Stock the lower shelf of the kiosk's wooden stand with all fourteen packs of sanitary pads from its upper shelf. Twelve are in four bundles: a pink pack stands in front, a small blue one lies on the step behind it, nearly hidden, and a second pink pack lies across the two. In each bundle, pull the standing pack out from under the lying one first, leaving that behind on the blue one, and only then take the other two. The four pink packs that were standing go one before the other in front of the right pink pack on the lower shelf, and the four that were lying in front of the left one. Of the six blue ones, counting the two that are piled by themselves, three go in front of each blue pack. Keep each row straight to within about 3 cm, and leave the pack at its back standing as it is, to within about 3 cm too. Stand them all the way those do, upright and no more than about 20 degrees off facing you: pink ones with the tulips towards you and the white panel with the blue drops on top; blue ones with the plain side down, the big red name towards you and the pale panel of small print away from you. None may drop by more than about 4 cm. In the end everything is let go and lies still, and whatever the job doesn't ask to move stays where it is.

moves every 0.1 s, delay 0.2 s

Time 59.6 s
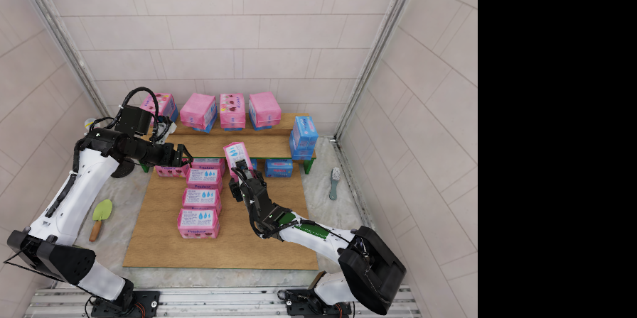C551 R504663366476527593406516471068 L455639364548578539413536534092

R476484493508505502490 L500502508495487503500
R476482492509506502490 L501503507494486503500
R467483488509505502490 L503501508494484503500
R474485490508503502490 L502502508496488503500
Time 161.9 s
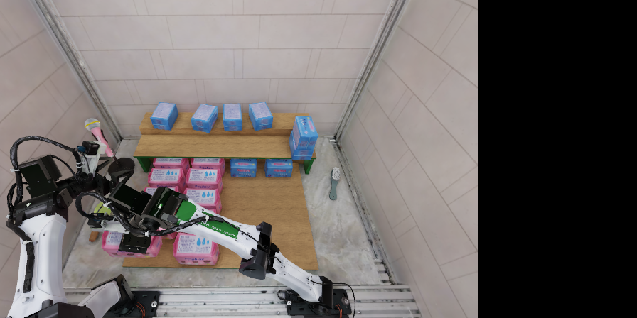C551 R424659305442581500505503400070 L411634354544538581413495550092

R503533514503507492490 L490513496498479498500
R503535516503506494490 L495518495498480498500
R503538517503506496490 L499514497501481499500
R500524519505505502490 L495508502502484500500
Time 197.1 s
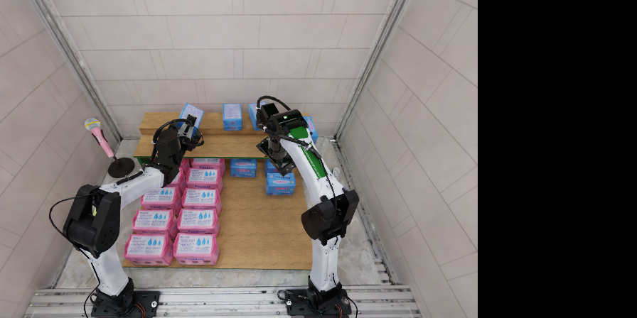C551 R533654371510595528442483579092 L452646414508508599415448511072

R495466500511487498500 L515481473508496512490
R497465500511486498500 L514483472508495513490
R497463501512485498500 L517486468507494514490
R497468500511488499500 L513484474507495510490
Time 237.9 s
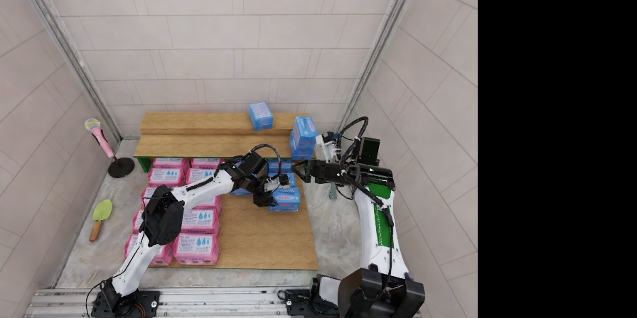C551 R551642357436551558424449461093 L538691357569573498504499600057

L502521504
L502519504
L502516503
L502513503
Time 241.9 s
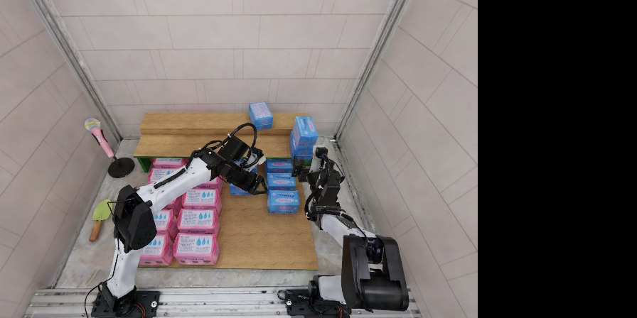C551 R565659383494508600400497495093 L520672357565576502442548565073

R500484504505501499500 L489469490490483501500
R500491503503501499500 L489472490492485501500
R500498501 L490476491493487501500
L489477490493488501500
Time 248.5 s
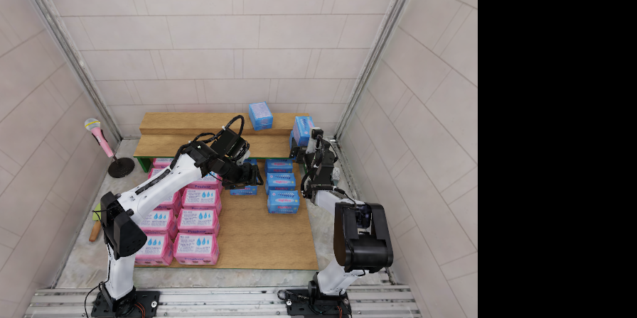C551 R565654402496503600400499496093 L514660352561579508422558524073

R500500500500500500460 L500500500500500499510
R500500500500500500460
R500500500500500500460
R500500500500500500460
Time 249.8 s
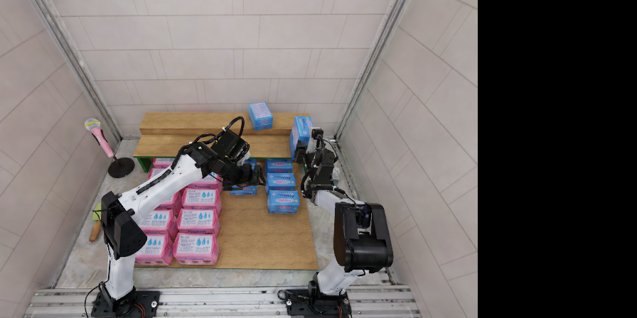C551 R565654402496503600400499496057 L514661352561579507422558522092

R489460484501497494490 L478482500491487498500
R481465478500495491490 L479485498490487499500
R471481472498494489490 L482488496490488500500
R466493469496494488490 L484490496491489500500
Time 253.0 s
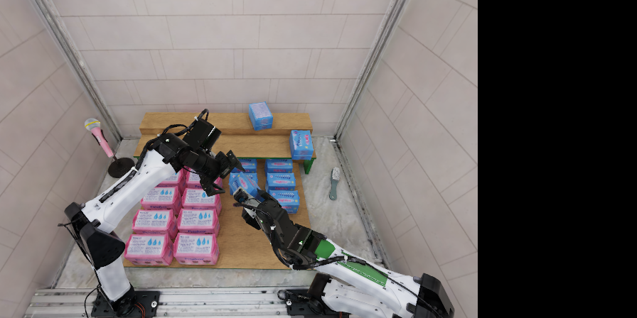C551 R512661341466539586432553449057 L498648348560579510431558456092

R501498495501501499490 L501501495501495502500
R502497496 L501502497501496502500
R503497497 L501502500502496501500
R503497498 L501501501502497501500
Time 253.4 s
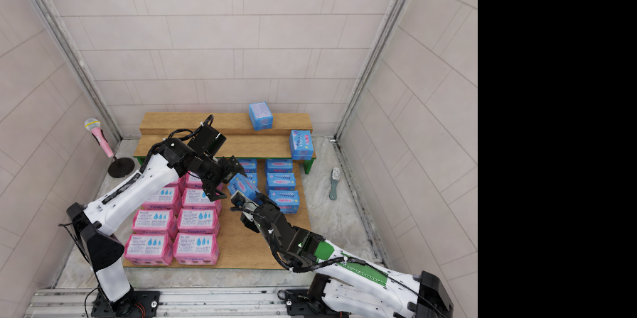C551 R511662339466540585435555448057 L499651345558581510431556454092

R504497499 L500500501502497501500
R504496500 L499497501502497501500
R504496500 L498497501501497501500
R504496500 L497498500
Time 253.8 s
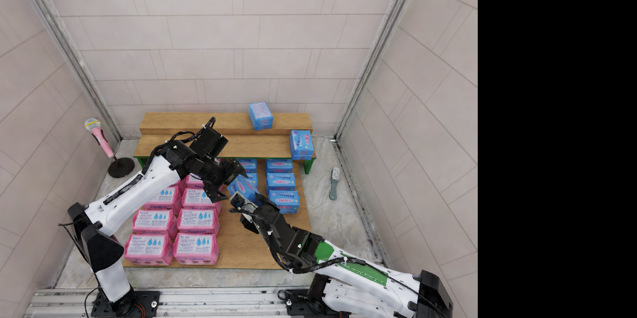C551 R511662339466540585435556448057 L500652345558581511431556454092

R503496500 L498497499
R502496500 L498497499
R501497500 L498497499
L498497499
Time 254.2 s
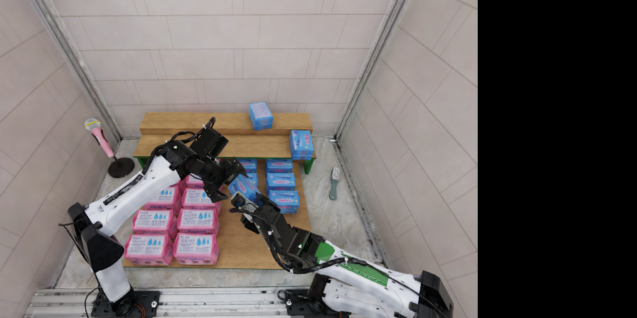C551 R511662339467539586434556449057 L500652346557581512431556453092

L498497499
L498498499
hold
hold
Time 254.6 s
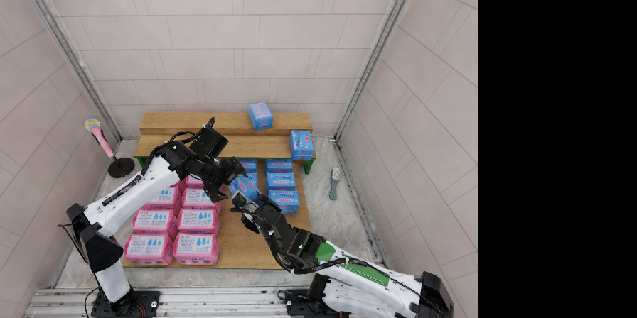C551 R512661339467539586434555450057 L500652346557581513432556453092

hold
hold
hold
L503502502
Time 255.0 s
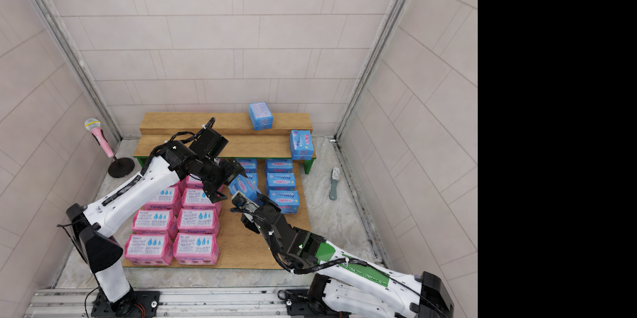C551 R512661339467539586434555450057 L500652345557581513431555452092

L505505502
L510512504
L514518505
L516523506
L515527506
L514528507
L512528508
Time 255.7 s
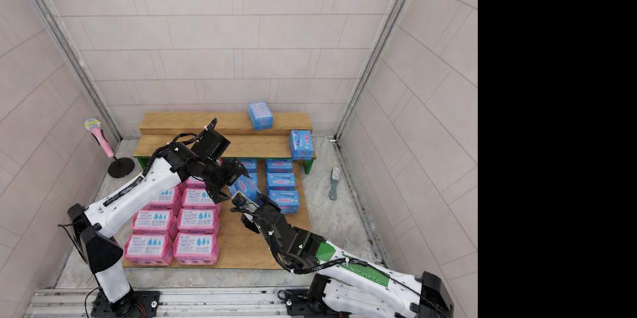C551 R512661339467539586434555450057 L502652345558580514432557454092

L511528507
L511527507
L511527506
L511527505
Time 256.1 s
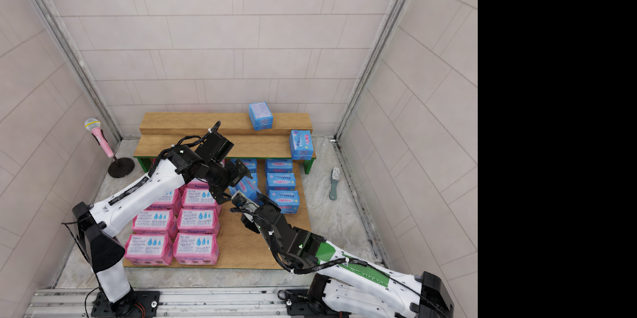C551 R512661339467539586434555450057 L504655346559580514433558454092

L508526505
L506524504
L505522504
L504521504498500503500
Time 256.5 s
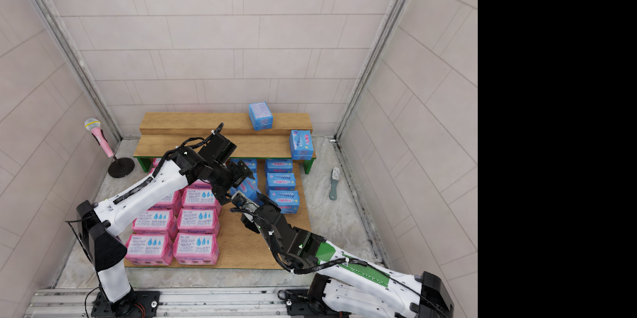C551 R512661339467539586434555450057 L506657347559580514433558454092

L504521503498501503500
L504521503498501503500
L503519502
L502512501
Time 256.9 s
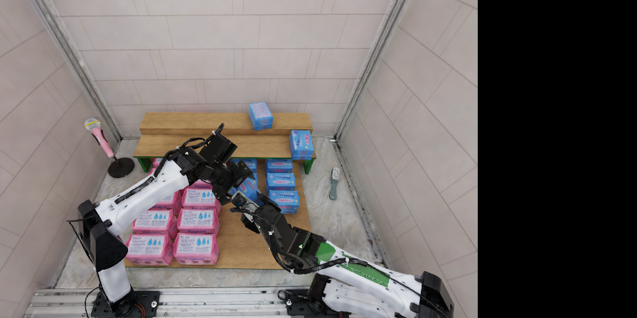C551 R512661339467539586434555450057 L507658347558580514433557454092

L501503501
L501498501
L500498500
hold
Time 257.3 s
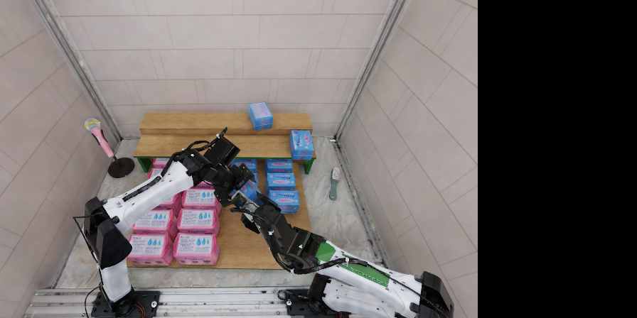C551 R512661339467539586434555450057 L507662347557581512431555453092

hold
hold
hold
hold
hold
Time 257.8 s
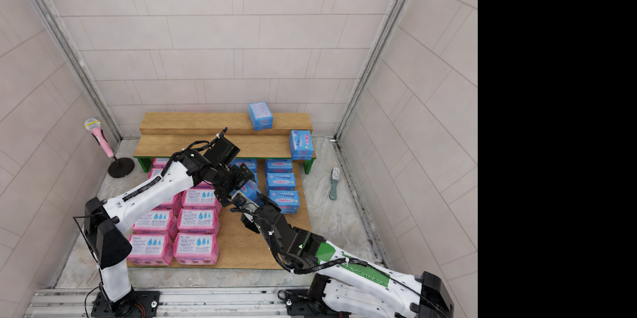C551 R512661339467539586434555450057 L507662348557581513431555453092

hold
L500499500500500500460
L500499500500500500460
L500499500500500500460
L500498500501500499460
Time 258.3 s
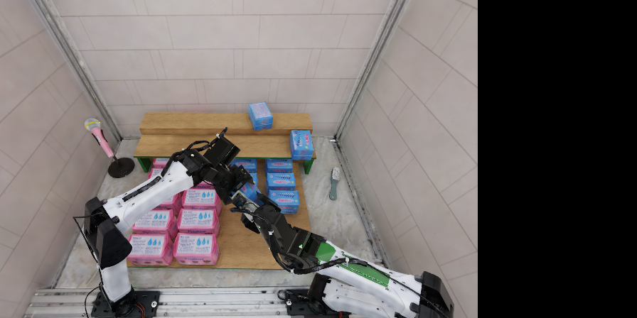C551 R512661339467539586434555450057 L507662347557581513431555453066

L500498500501500499460
L500498500500500499460
L500499500500500500460
hold
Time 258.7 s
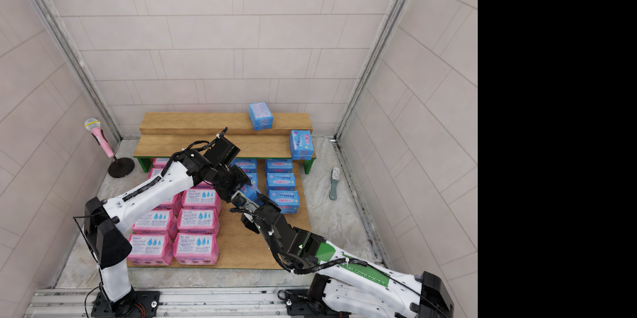C551 R512661339467539586434555450057 L507662347557581513431555453057

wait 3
R500500500499499500537
R500500500499499500537
R500500500500500500531
R501503500
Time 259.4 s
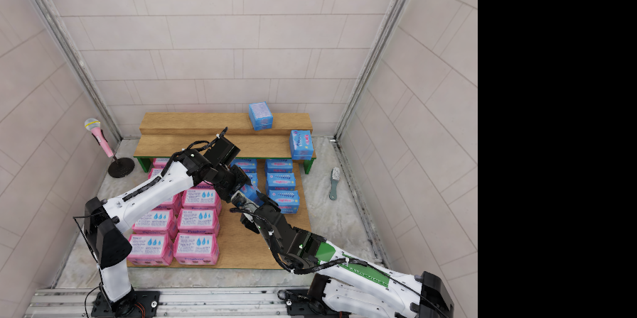C551 R512661339467539586434555450062 L507662347557581513431555453057

R502505500
R503505501
R502505500
R503504498
R503503495
R508499486
R511495476
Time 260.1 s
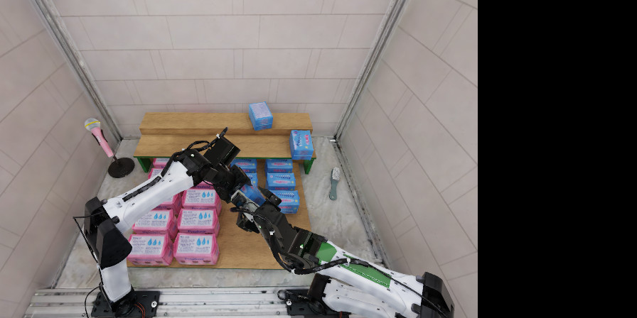C551 R511660339466538586433555449092 L507663347556582512431555453057

R515492468498500499500 L500499501501501500490
R518492467497501498500 L500499502502503500490
R518493473493502500500 L500501504504507501490
R517494480491502503500 L500504506506512502490
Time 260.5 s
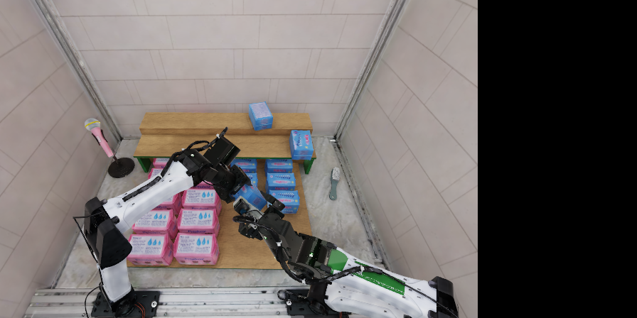C551 R512656331463536585434554448092 L507662347556582512431555454057

R520496486487502508500 L501507507508517504490
R522497488484501511500 L501511507509521506490
R523496492483501516500 L501513506509524507490
R523497497482503519500 L500513503509526507490
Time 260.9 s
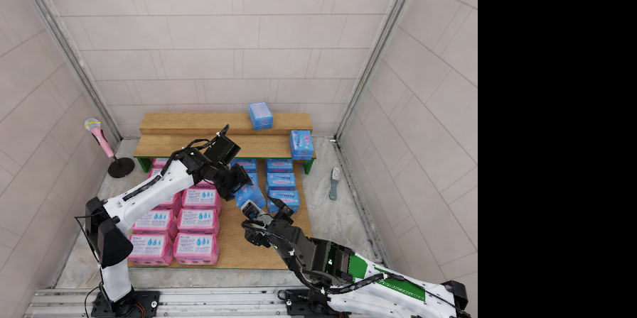C551 R516652325461539583431548445092 L508661348557581513427557463057

R520500503484503521500 L500511501509527506490
R516503507485502522500 L500510499509528506490
R512503513487502523500 L501509499509528506490
R507504517489501525500 L501510499509528505490
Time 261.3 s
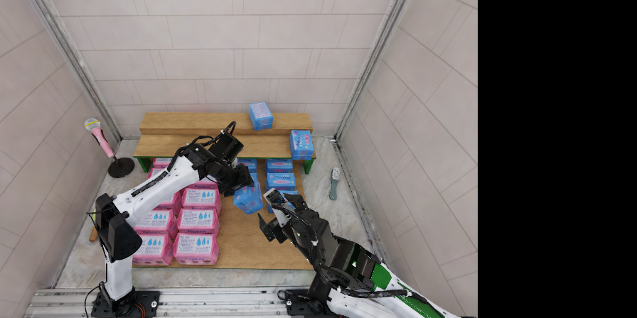C551 R525648326459540582419526447092 L509663350554584509417555487057

R502509524490499526500 L500511499509528505490
R499512529490498527500 L499511498509527506490
R498515533490496528500 L500511499509527506490
R497515534491495528500 L500511500509527505490
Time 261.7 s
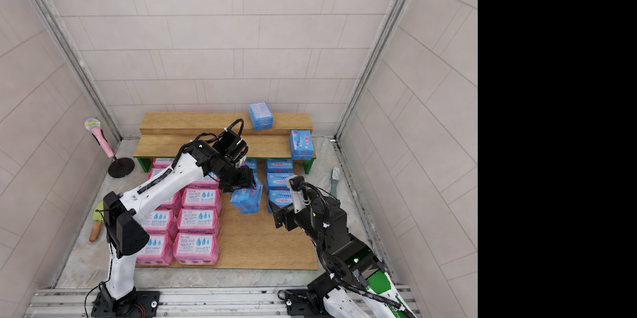C551 R535648335460538583409498458092 L510663350552586505415550519057

R494509522494494522500 L499512499505520504490
R496506520495494522500 L499513499505520505490
R500506522495495523500 L499514499506522505490
R503507518496497519500 L500512500504518504490
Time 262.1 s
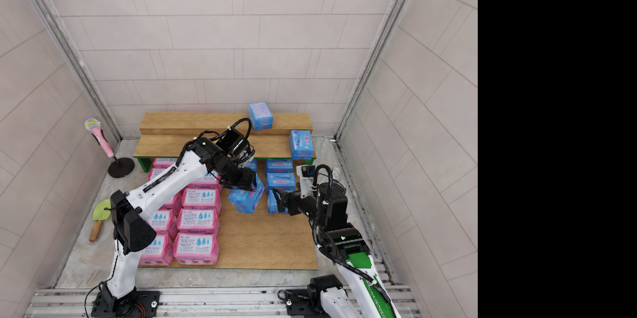C551 R538654346455538581411473463092 L510664351549587502420543543057

R506511520494497520500 L499515500505519505490
R509512521493496523500 L499516500506521506490
R508506516496497518500 L499514500504517505490
R511507516495497520500 L498515501505518505490
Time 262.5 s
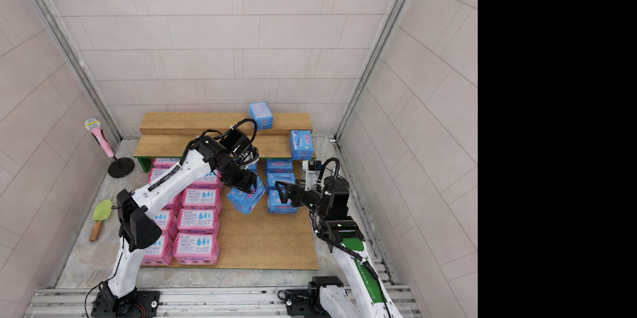C551 R542657354449533579418454466092 L511665351546589500428537559057

R512506516495496522500 L497516501506520506490
R511504513496496518500 L497514501505516505490
R515507514495497519500 L498513501506518505490
R516503515495496521500 L498513500506520506490
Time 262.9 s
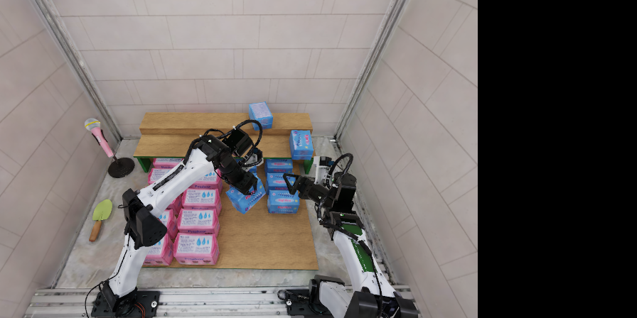C551 R549660361446528579427437473092 L511667352543590499439530573057

R513503512496496517500 L499511500505517505490
R518503514495497519500 L500510498505518505490
R520497517497497520500 L499510495506520505490
R517495515498497517500 L500508495505517504490
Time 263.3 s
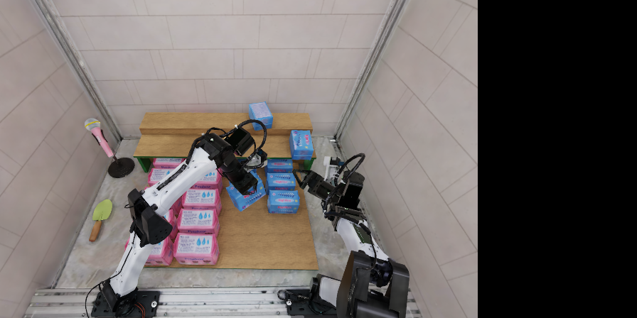C551 R555665366442524578440423480092 L511667353541591500451522584057

R521499517496497518500 L500509495505519504490
R521499517496497519500 L501508496506520504490
R518499516497497517500 L502509497505517504490
R522503516495497518500 L500516497505519506490
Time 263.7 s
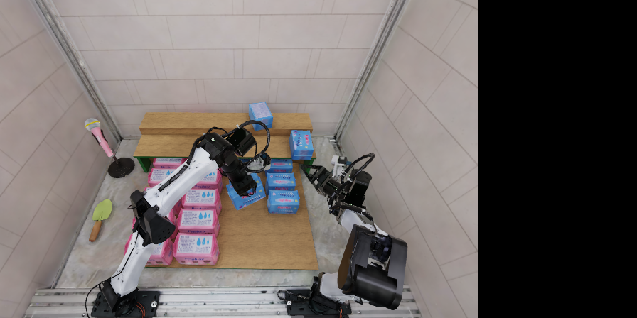C551 R563666372440517578455412484092 L511666353539592500466514593057

R523503517494497520500 L498522499505521508490
R519501515496497516500 L498522499504517507490
R520503514494496518500 L495531502503517510490
R519503514494495520500 L493539503502518512490
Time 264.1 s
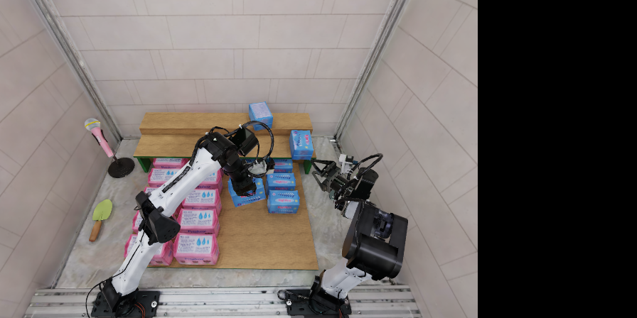C551 R572669379438511578472405491092 L512667353537593501482505598057

R521502515493494520500 L494546506502516512490
R520503511492494519500 L493552507500514512490
R509499508494493515500 L494550506499509509490
R501496507496494510500 L498543509500506504490
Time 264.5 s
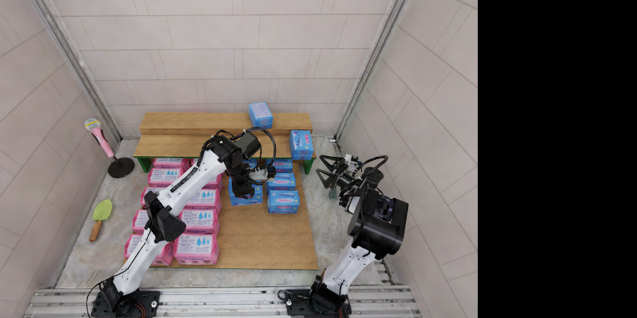C551 R579671384436504577491400497092 L511676355528596500497501600057

R497499505496495507500 L500537509500503502490
R496501504497496505500 L502524509
R496504503497497503500 L503513509503501497490
R495507503497497503500 L501512507502500497490
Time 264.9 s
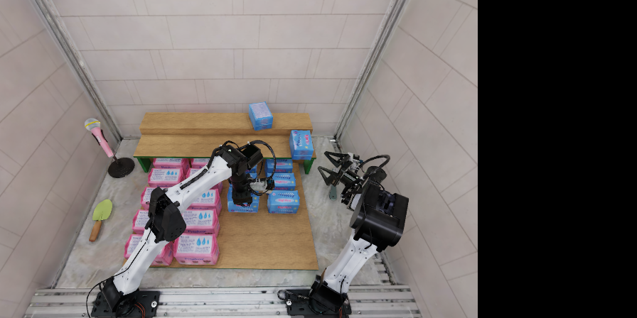C551 R582669387433500575500400500092 L509689355520598496504504600057

R495507502498498502500 L499508506
R494507503498498502500 L499501507502500497490
R495507503498498501500 L499495507502500497490
R495507502498498501500 L498496506
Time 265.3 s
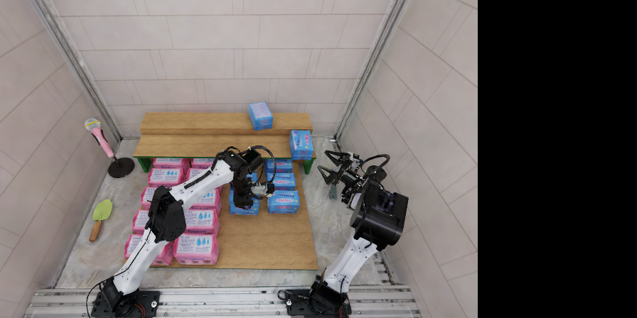C551 R582668387433499574502400500092 L510697356520598496505503600057

R496508502498498501500 L497500504
R496508502498498501500 L496502503
R496508501498498501500 L495502502
R496507501498498501500 L495499501
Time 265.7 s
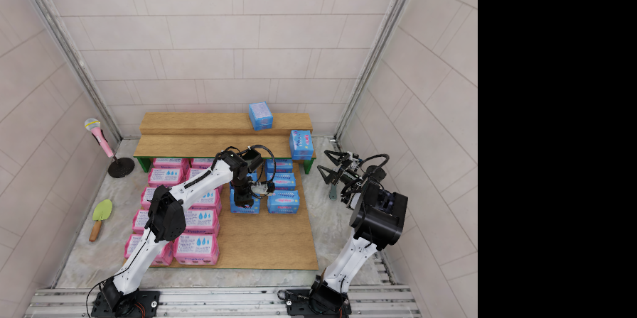C551 R581668387432499574502400500092 L511698357522598498505501600057

R497504500 L496495502
R499502500 L496495501
L496495501
L498495500
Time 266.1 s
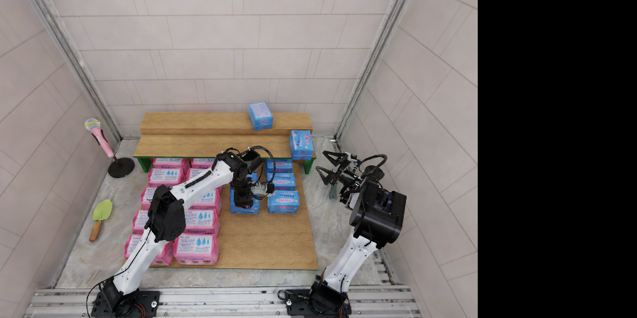C551 R580670388432499573503400502092 L511699358522598498505501600057

L500496499
L501498498
L501500498
L501501498
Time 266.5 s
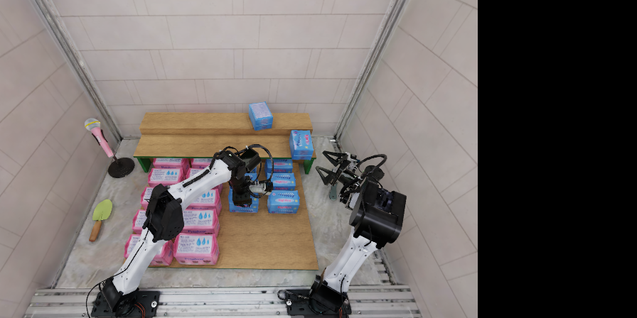C551 R580670388432499573503400502092 L510698358522598499505500600057

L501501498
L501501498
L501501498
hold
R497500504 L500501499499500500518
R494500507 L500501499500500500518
